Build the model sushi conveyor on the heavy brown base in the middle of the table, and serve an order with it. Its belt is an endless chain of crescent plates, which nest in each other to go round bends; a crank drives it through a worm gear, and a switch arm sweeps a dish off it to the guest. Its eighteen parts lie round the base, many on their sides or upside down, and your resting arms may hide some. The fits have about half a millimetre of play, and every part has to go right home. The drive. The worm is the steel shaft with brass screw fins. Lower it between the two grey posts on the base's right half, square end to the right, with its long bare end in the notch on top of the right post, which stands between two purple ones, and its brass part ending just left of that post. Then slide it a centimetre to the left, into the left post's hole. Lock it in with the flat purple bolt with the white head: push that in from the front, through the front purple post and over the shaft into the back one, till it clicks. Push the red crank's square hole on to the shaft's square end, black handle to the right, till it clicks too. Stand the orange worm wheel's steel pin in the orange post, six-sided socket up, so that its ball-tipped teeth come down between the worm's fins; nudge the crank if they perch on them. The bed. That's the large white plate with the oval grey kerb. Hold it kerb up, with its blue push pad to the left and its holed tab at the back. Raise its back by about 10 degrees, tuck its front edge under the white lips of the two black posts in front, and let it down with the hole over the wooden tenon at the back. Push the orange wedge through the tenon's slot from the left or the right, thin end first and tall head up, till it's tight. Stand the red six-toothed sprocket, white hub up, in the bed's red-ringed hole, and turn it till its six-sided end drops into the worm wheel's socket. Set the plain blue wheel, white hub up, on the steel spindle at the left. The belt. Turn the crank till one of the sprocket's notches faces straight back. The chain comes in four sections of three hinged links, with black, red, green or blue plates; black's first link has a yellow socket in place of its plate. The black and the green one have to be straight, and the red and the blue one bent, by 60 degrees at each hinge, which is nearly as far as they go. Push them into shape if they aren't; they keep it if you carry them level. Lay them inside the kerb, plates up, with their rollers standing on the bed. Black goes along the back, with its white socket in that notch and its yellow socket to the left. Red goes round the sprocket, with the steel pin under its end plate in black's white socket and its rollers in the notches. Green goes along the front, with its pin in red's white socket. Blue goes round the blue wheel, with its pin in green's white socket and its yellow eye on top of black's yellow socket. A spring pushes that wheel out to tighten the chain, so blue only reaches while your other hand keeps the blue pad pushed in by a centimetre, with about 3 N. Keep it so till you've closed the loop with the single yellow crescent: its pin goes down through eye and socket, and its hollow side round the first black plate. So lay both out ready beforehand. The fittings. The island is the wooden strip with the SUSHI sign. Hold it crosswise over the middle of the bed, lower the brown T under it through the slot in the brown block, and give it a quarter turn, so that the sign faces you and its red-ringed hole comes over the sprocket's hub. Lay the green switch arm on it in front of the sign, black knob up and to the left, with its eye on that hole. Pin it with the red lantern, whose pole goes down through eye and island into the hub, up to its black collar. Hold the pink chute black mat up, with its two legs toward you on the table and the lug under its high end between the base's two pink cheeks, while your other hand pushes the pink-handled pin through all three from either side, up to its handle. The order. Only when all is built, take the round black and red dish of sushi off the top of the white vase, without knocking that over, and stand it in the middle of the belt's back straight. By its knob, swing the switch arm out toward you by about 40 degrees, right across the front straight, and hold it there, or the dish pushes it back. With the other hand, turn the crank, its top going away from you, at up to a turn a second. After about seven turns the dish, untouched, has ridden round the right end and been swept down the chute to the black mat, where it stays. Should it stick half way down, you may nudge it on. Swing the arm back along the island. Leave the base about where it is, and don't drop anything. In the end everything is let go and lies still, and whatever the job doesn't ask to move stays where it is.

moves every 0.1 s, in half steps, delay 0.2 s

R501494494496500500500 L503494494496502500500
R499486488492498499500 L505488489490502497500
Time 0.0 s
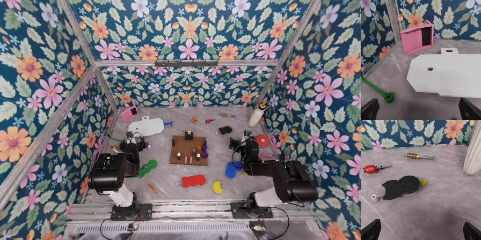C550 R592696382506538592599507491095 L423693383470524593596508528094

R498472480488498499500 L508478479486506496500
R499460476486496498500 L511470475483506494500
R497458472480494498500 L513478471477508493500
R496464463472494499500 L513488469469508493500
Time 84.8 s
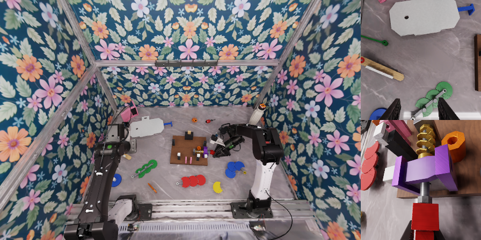C550 R550709358427562470505549587038 L435666354498582557600501502045

R504500502
R504500502
R504500502
R506500503
R506500503
R504500502
R504500502
R504500502
R504500502
R504500502
R504500504
R504500504
R504500502
R504500502
R504500502
R510490505
R515482508
R521472510
R525464513
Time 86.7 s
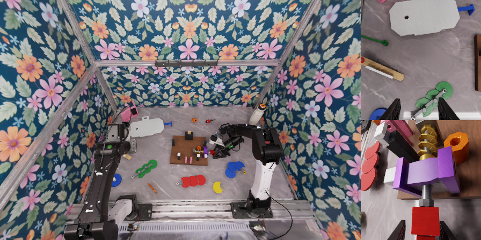C550 R550709358427562470505549587038 L435666354498582557600501502045

R529456513
R531450509
R532454505
R528460501
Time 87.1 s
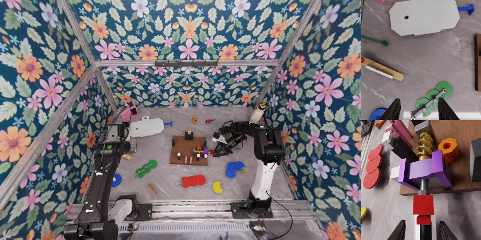C550 R554704361426561472506548588038 L435666354498582557600501502045

R515468510500502496500
R502474520507506495500
R489472545515516492500
R480470568523526490500
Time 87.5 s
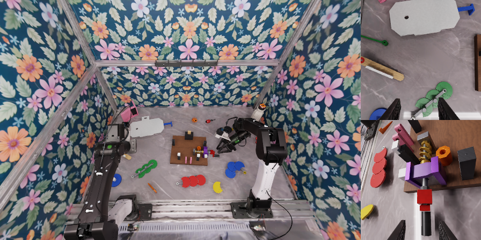C550 R556699363425561474507547588038 L435666354498582557600501502045

R468470591531534491500
R460474604535540492500
R458484612535544494506
R459490618535546494506
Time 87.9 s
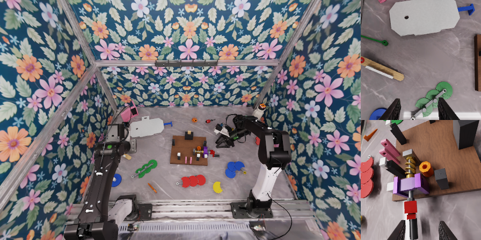C550 R552693372425566493520533592038 L435666354498582557600501502045

R462494629539548492500
R465494635543552491500
R464492647547554491500
R463490655553558492500
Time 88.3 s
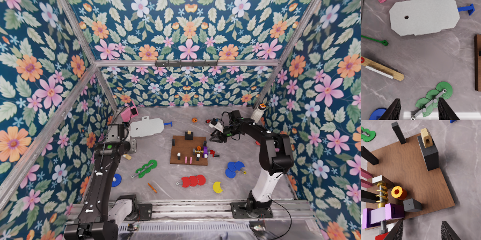C550 R545693385428568516538519590044 L435666354498582557600501502045

R464492663557562492500
R464502665557564492500
R471518656551562493500
R478526644547560495500
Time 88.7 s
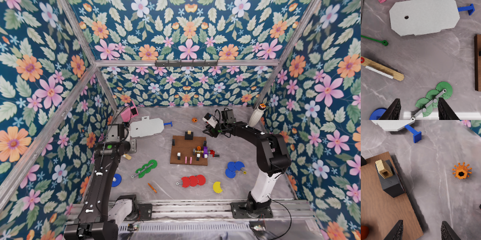C550 R537692402438563546558497582044 L435666354498582557600501502045

R486518627540548498500
R489502616536538500500
R493486598532528503500
R493484580526520503500
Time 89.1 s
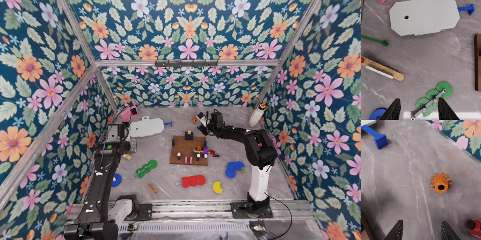C550 R532701416451559564571485568044 L435666354498582557600501502045

R494486558520516504500
R495490544516512502500
R496494534514510502500
R496494534512510503500
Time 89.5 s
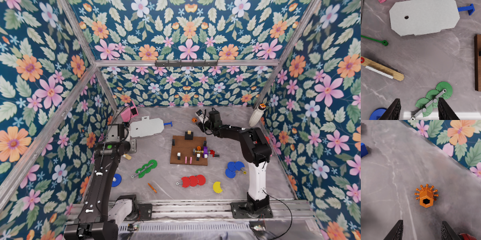C550 R532700422454555570575482564044 L435666354498582557600501502045

R497494532512508503500
R497494532512508503500
R497494532512508501500
R497496532512510501500
R497496532512508501500
R497494532512508501500
R497494532512508503500
R497494532512508503500
R497496532512508501500
R497496532512508501500
R497496532512508501500
R497494532512508501500
R497496532512508501500
R497494532512508501500
R497496532512508503500
R497496532512508503500
R497496532512508501500
R497496532512508501500
R497496532512508501500
R497496532512508501500
R497496532512508501500
R497496532512508501500
R497496526510508503500
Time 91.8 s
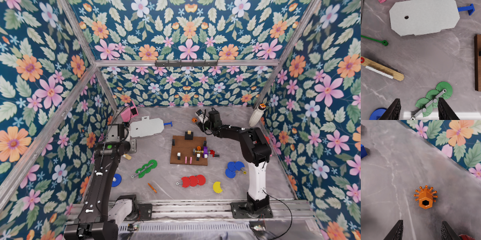C550 R531700423454554571575481563044 L435666354498582557600501502045

R498492516508506503500
R499488510506504503500
R499488508
R499492506
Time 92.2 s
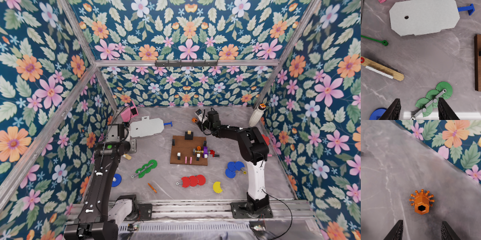C550 R531701425456552573577479561044 L435666354498582557600501502045

R499492506
R500492504
R500492504
R500492504
R500492504
R500492504
R500494504
R500494504
R500496502
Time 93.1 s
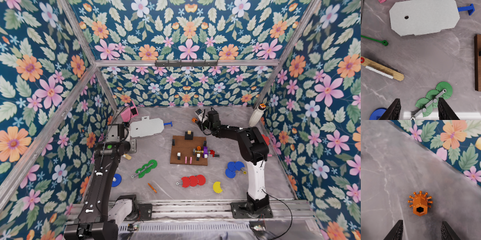C550 R531700425456551574577479560044 L435666354498582557600501502045

R500496502
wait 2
R497512510498500500500
R492528515
R489544523496498498500
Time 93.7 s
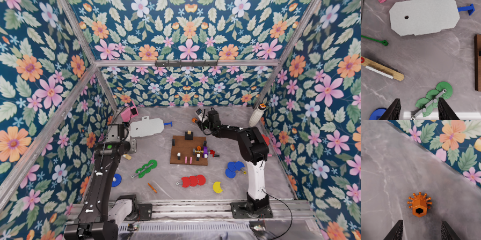C550 R531700426456551574577479560044 L435666354498582557600501502045

R490562521492498495500
R488556519492498495500
R486544519494498495500
R486532515
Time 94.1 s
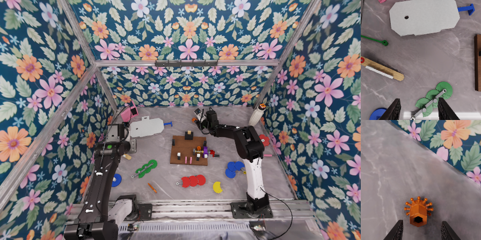C550 R529706431457552574577480560044 L435666354498582557600501502045

R486526515
R493524505494498495500
R498524498494498495500
R503522492494498495500
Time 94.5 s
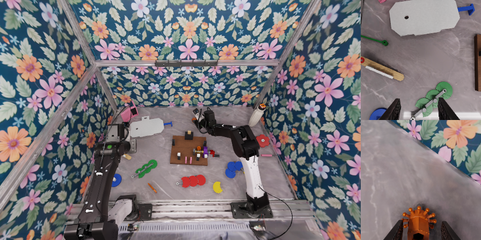C550 R527708434456551574577479560044 L435666354498582557600501502045

R503522492494498495500
R503522492494498495500
R503522492494498495500
R503522492494498495500
R503522492494498495500
R503520492494498495500
R503514492
R502508496
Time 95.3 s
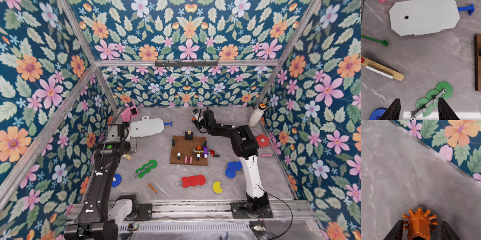C550 R527710434456552573577479560044 L435666354498582557600501502045

R502504498
hold
hold
R502502498500500500466
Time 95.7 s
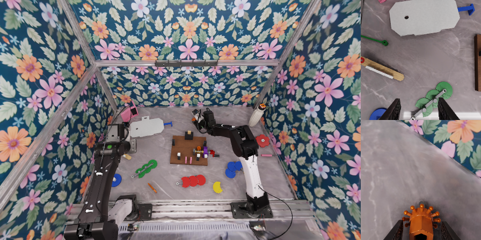C550 R527710434457553573577479561044 L435666354498582557600501502045

R500502498500500500466
R500502498500500500482
R502502498500500500488
R502502498500500500488
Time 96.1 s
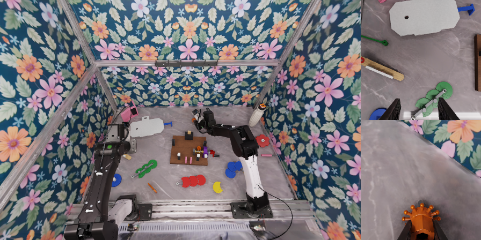C550 R527710434457553573577479561023 L435666354498582557600501502045

R500502498500500500488
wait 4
R502484498
R502464498
R502452498
R502440498
R504432484498498498490
R505424474498496496490
R509412455499492492490
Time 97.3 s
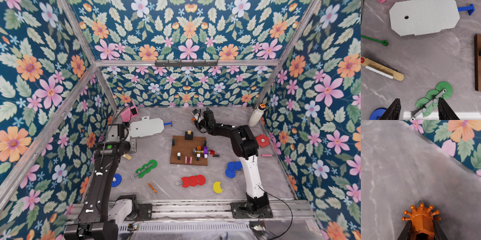C550 R527710433457556571576480561023 L435666354498582557600501502045

R511406439497488488490
R511400415492482483490
R511400401488478479490
R513404379483472472490
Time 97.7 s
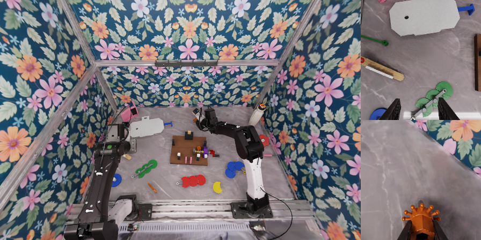C550 R530702426459562567573478565023 L435666354498582557600501502045

R515410363478468465490
R516424353472464461490
R519438347466462458490
R520448353465460454490
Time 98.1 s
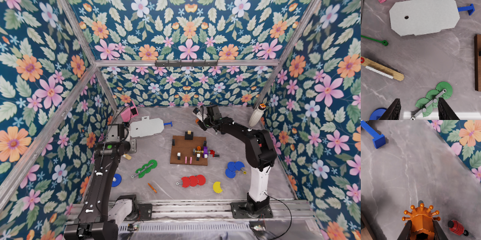C550 R531688409461573556559474576023 L435666354498582557600501502045

R522450357465460450490
R517462359462456446490
R516474357458454441490
R510498370456452439490
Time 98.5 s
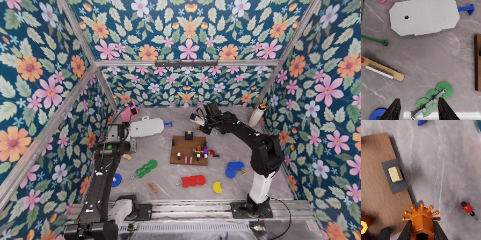C550 R530683391470588535536476590023 L435666354498582557600501502045

R507534382453454435490
R512564407456464441490
R518568426463474452490
R527546451475486469490
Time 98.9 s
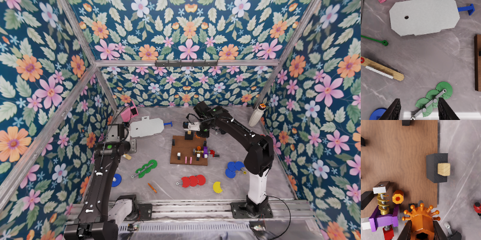C550 R525684376488598515508486599023 L435666354498582557600501502045

R525522473488492483490
R520502484495496491490
R516498484495498493490
R516498484494498495490
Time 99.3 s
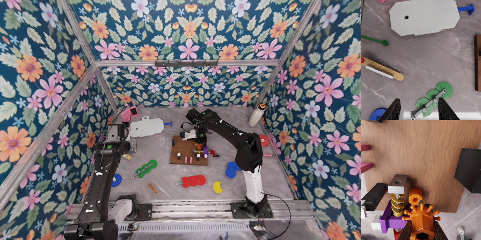C550 R527691373499600507501493600023 L435666354498582557600501502045

R514498483494500495490
R514498483494500495490
R514498483494500495490
R514498483494500495490
R514500483494500495490
R514498483494500495490
R512496485
R509494489
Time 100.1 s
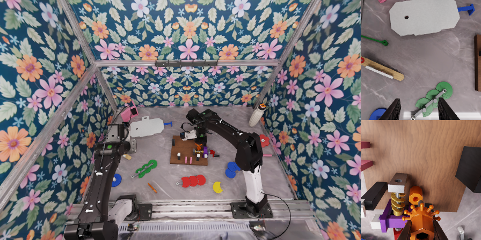C550 R527692372500600506501494600023 L435666354498582557600501502045

R507494489
R509494489
R509494489
R509492489
R507492491
R507492491
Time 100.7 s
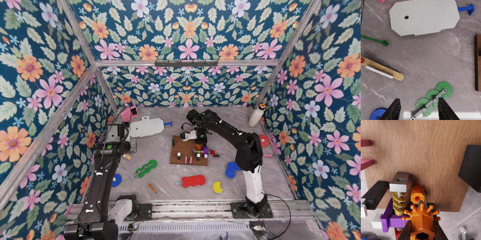C550 R528692372501600505501495600023 L435666354498582557600501502045

R507492491
R507490491
R507490491
R507492491
R507492491
R507490493
R507492491
R507492493
R507492493
R507490493
R507490491
R507490493
R507490493
R507492493
R507492493
R507492493
R507492493
R507490493
R507490493
R505492494
R502492496
R502492496
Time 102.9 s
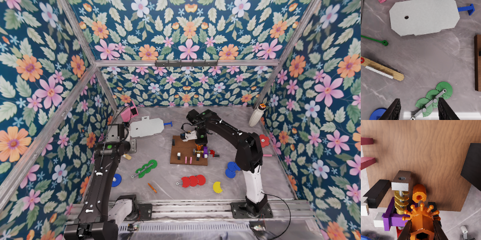C550 R528692371501600504501496600023 L435666354498582557600501502045

R502492496
R502492496
R502490496
R502492496
R502492496
R502492498
R502492498
R502492498
R502502498
R504512498
R504518500
R502514504
R497502510505500507490
R497496512505500507490
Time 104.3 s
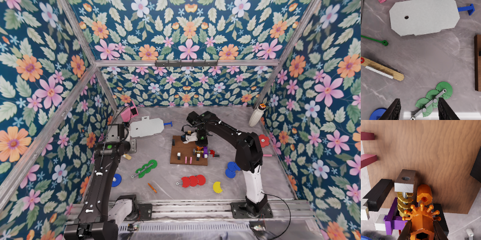C550 R529695369503600502501498600023 L435666354498582557600501502045

R497496512506500505490
R495496510504500504490
R495496510504500504490
R497496510504500504490
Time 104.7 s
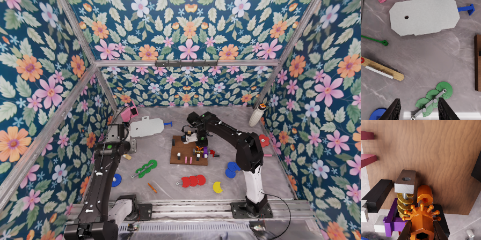C550 R530695369503600502500498600023 L435666354498582557600501502045

R495496510504500504490
R495496510504500504490
R495496510504500504490
R497496512504500504490
R497496512504502504490
R495496510504500504490
R493496507504500504490
R493496507504500504490
R495496508504502504490
R495496508
R497496508
R497496508
R497496506
R495496506
R498496504
R500496502
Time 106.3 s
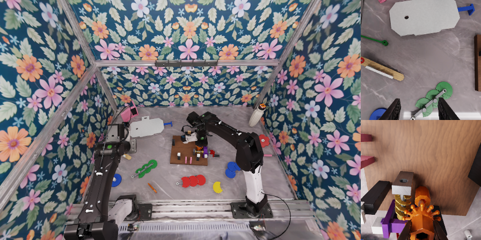C550 R529695370502600504500496600023 L435666354498582557600501502045

R500496502
R500496502
R500496502
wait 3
R498496500
R498496500
R498496500
R498500500
R500504502
R500510500
R500514500
R498510502
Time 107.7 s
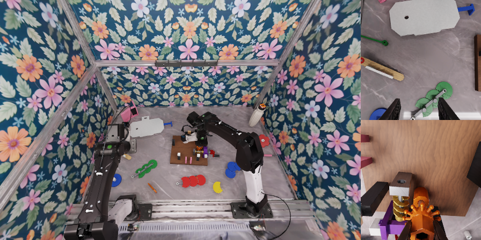C550 R529696371501600504500496600023 L435666354498582557600501502045

hold
hold
hold
hold
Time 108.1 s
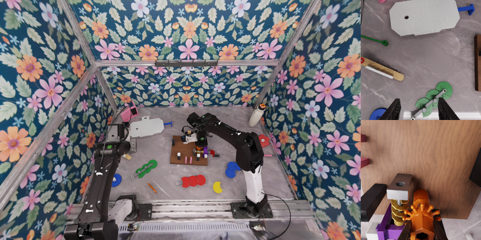C550 R529698371501600504500496600023 L435666354498582557600501502045

R500508500
R500518500
R500528498498492500490
R500532496496486498490
R502530496496482498490
R503532494494482497490
R503528494494486497490
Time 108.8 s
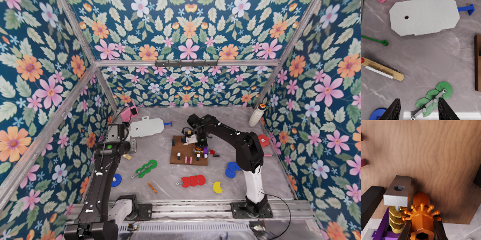C550 R529701371501600504496496600023 L435666354498582557600501502045

R503522494494490497490
R502516496496494498490
R500508498
R500506500498496500490
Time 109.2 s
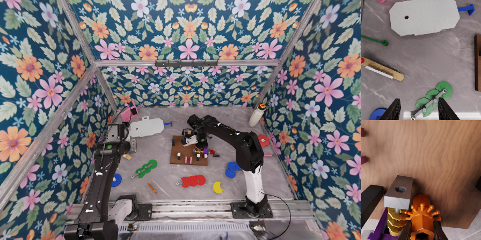C550 R529702371500600504492496600023 L435666354498582557600501502045

R498502502500498500490
hold
hold
hold
